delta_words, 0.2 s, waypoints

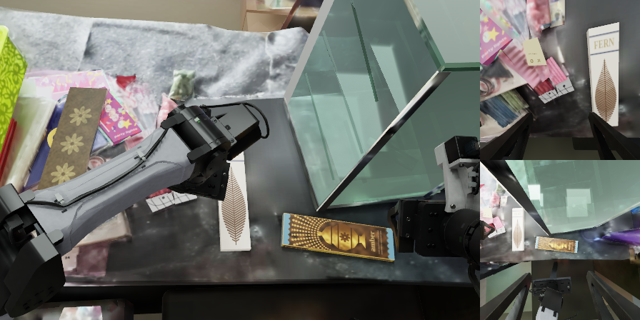R 345 532 204, 2 86 51, 100 -3 2, 84. L 13 724 323, -8 97 24, 99 10 -9, 85. Camera 830, 14 88 45, 99 -15 0

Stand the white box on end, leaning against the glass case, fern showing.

R left 2 up 1 near 2 tipaway 0 close 1 L right 60 down 29 away 11 tipaway 10 ccw 6 tipright 2 close 1
